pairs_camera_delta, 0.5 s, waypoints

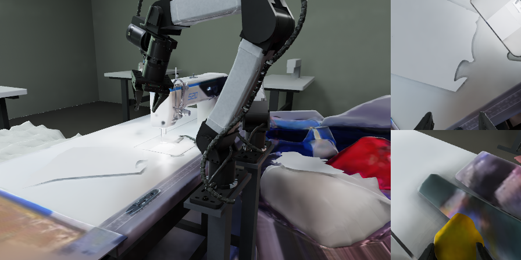R 192 -59 1375, -17 23 96, 98 -4 18, 40. L -135 -62 780, -30 83 46, 89 7 44, 46. Camera 332, 1 -96 -27

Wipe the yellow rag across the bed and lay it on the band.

R: position x=-5 y=+2 z=-66 rotation rx=-0.9 ry=-9.4 rz=-2.9 grip=-17 | L: position x=+1 y=+0 z=+0 rotation rx=-0.1 ry=+0.0 rz=-0.2 grip=+1
